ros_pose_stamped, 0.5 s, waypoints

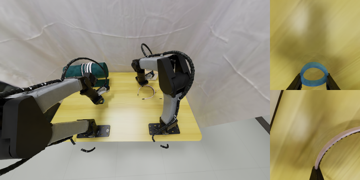R 340 -114 36, 5 -17 -98, -89 -45 3, 2. L 202 220 38, 6 -8 -99, -71 -71 1, 40. Camera -58 -28 569, 55 -3 -83, -4 -100 1
right_pose: {position: {x: 0.3398, y: -0.1143, z: 0.0364}, orientation: {x: 0.848, y: -0.523, z: 0.066, w: 0.058}}
right_gripper: {position: 0.0016}
left_pose: {position: {x: 0.2015, y: 0.2200, z: 0.0381}, orientation: {x: 0.923, y: -0.381, z: 0.044, w: 0.026}}
left_gripper: {position: 0.0403}

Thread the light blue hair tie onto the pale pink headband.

right_gripper: {position: 0.0000}
left_pose: {position: {x: 0.2075, y: 0.2161, z: 0.0446}, orientation: {x: 0.923, y: -0.379, z: 0.057, w: 0.024}}
left_gripper: {position: 0.0000}
